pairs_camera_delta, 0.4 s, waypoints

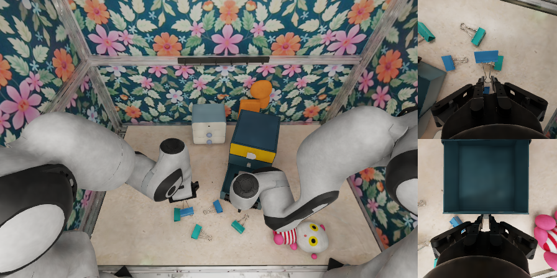R 129 270 877, 8 43 90, 96 22 -19, 14. L -100 231 851, 1 65 76, -98 17 -14, 18. Camera 889, -1 -65 -76

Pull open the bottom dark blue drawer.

R: position x=+0 y=+5 z=-3 rotation rx=-1.0 ry=-0.1 rz=+0.0 grip=-14 | L: position x=+0 y=+0 z=+0 rotation rx=+0.0 ry=-0.2 rz=-0.2 grip=-18
